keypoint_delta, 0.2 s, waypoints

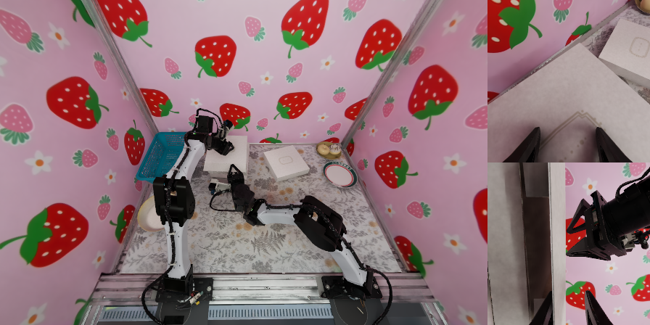R -51 620 473, -22 -3 97, -1 -100 -4, 31. L -81 608 615, 48 67 56, 74 2 -67, 56. Camera 798, 0 77 64, 100 0 0

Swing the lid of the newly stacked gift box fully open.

R501491497500516500498489500 L501507500502504492495507498
